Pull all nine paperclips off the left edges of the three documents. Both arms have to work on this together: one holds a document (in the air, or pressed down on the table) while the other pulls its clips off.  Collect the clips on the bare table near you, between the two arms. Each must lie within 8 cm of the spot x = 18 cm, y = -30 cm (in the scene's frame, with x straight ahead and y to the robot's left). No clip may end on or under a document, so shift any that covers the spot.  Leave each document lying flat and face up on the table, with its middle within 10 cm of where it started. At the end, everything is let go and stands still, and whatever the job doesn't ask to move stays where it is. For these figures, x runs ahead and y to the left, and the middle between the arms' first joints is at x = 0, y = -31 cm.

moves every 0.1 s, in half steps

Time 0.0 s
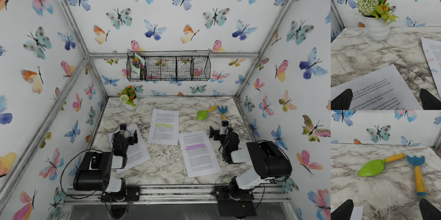C551 R586699375497527596600497504095 L438701367500535594600502499095

R477500498497494500500 L491502492490510502495
R455502495496488499500 L483504483480520500495
R429500493493480499500 L476502476472532503491
R416496494493478499500 L483502475466542503493
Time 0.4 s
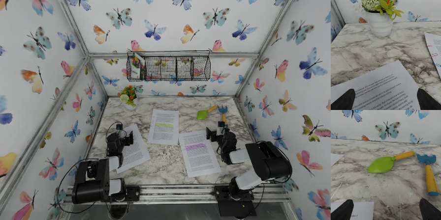C551 R578700374489530595599497512095 L432700365504541591600502495086

R414494495493478499494 L494514469459550505490
R415496496493478499494 L502526458453554505494
R416500494490480499495 L505530452453556505491
R418502493490480499500 L503526448455556507494
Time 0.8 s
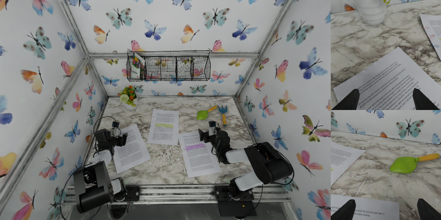C551 R563700372476535591596497527088 L426701362517558579597504476074

R416498494490480499500 L500522448456556508491
R416498494490480499500 L500522445458554509494
R416500494489480497495 L499520443459554511491
R415502493490480496495 L497518442459552511493
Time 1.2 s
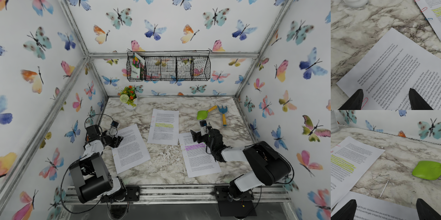C551 R549699371464538585592497540085 L422703358528574561589504454063

R416508492489480495495 L495516442461552512490
R415514490486478495500 L492512442462550513494
R416516492486478495500 L488512441464548518491
R415514490487478493500 L482512441464546520494
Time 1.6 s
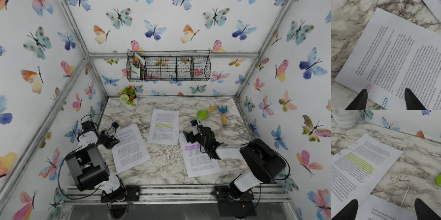C551 R535699370455543579586497551081 L418704353532585541576503435051

R412514488487476493500 L478510440464546523491
R409514485487474493500 L475508440464544526494
R408514486487474493494 L471508441465544528490
R408516486487474493494 L471508441465544528493
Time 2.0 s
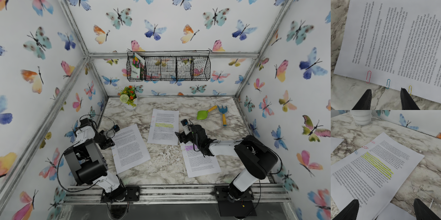C551 R521700369447547571579497561077 L413705348525594523560504420040

R408516483489472492494 L472508445468540525492
R409516482487472490500 L475506448471538525495
R408514481488470489500 L485502458479526516500
R406514482488470489500 L494498469485516507500
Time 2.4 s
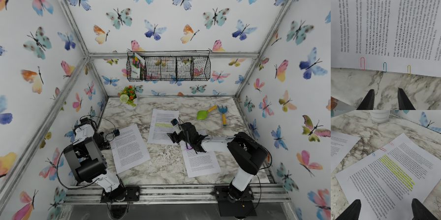C551 R506700368440552561571498571073 L408706343515598511547502412034

R406516479488470489500 L501496479489510500500
R408520478488470489500 L505496486491506497500
R409522476490470487494 L505494489493504496500
R410522475490470487494 L507496490493502496500
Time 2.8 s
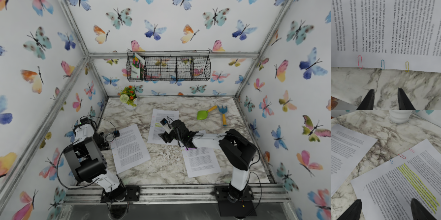C551 R492700367435556551560498580069 L408706342514599508545501411034

R412520476490470487495 L507496490494502497500
R412520476490470487500 L505500491
R410520475488468486500 L504500493
R412522473490468485500
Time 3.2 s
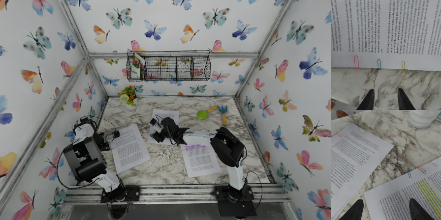C551 R477700366431560541549498587066 L409706340515599506544499410034

R412526471490468485495
R416528469490468485495
R416530469488468483495
R422530469488470483500
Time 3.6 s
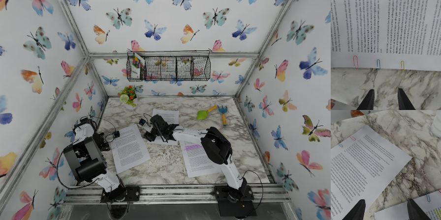C551 R462700365429563530537498593060 L409706340516599506544498410034

R446530470490476485500
R458532468490478485500
R466536472491480486500
R461532477491480489500
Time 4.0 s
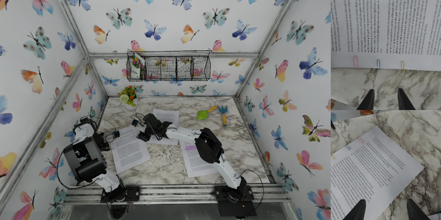C551 R454701363429567523528498596060 L409706340516599506544498410034

R467532477491482489500
R480536475491484489500
R490540476493484490500
R494542477494486492500
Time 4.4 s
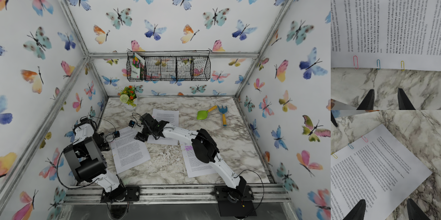C551 R451704362430569518523498597060 L409706340516599506544498410034

R494542480494486494500
R493538485494488494500
R491534486496488496500
R491528489496488496500
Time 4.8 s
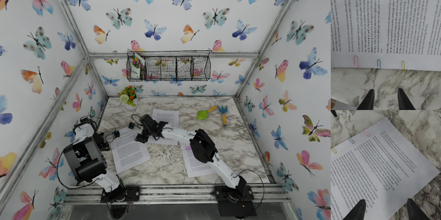C551 R450707361431571515520499598060 L409706340515599506544499410034

R493522487497490497500
R494520489496492499500
R497518489496494499500
R497518489496494499500
